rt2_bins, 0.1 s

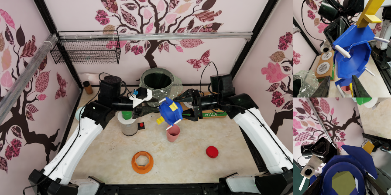R 242 -64 398, 1 97 -24, -37 -23 -90, 65. L 245 25 414, 8 -98 -21, -96 -2 -27, 37. Camera -132 62 905, 65 0 -76, -2 -100 -1

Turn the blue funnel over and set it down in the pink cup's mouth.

0 128 128 128 128 128 128 188 128 125 127 128 128 128 156
